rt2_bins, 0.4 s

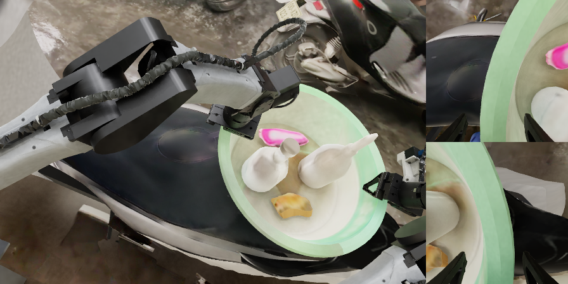R 437 -546 984, 33 5 -94, 2 -100 -4, 67. L 440 -137 961, 34 -11 -93, 2 -99 13, 64. Camera -2 1 1570, 52 -16 -84, 29 -89 35

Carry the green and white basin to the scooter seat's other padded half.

0 128 128 127 128 128 128 98 128 128 127 126 128 127 103
